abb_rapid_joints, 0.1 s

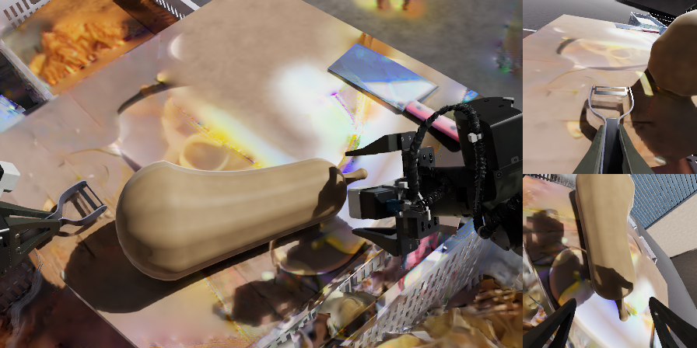R joints 17 121 61 28 -43 -68, 442 -54 65, 39 84 -38, 75 -5 65, 94. L joints 25 136 94 -36 62 67, 485 372 33, 46 -75 -47, -80 -58 15, 18. Camera 17 2 702, 60 8 -80, -6 -99 -15
T_ROB_R: MoveAbsJ [17.0,121.0,61.2,28.1,-43.3,-67.8], vmax, fine, tool0;
T_ROB_R: g_MoveTo 94.0;
T_ROB_L: MoveAbsJ [24.7,136.5,94.2,-35.5,61.5,66.6], vmax, fine, tool0;
T_ROB_L: g_MoveTo 17.9;

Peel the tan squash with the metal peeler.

T_ROB_L: MoveAbsJ [22.7,126.2,100.9,-48.5,59.5,66.5], vmax, fine, tool0;
T_ROB_L: g_MoveTo 0.0;
